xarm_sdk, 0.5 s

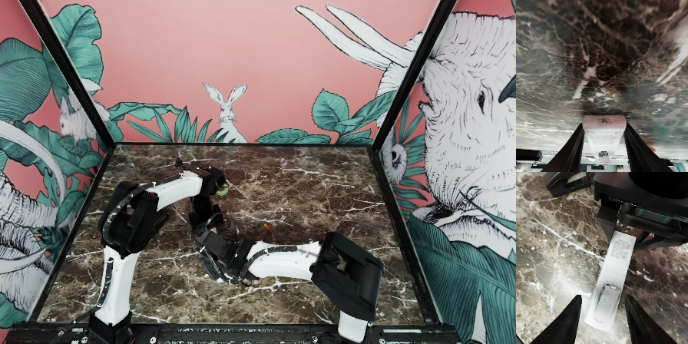R 211 65 66, 41 38 -83, 65 -76 -2, 54. L 314 99 19, -24 -9 -97, 38 -93 -1, 48. Camera -122 -56 882, 63 0 -77, 0 -100 1
right.set_servo_cartesian([210.9, 65.4, 66.5, -178.7, -34.1, 40.2])
right.set_gripper_position(500)
left.set_servo_cartesian([314.2, 98.8, 18.6, -179.5, 14.6, 22.2])
left.set_gripper_position(443)

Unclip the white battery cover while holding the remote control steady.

right.set_servo_cartesian([218.2, 57.9, 61.2, -177.3, -30.1, 20.7])
right.set_gripper_position(400)
left.set_servo_cartesian([315.2, 99.1, 15.6, -179.8, 13.5, 21.5])
left.set_gripper_position(343)
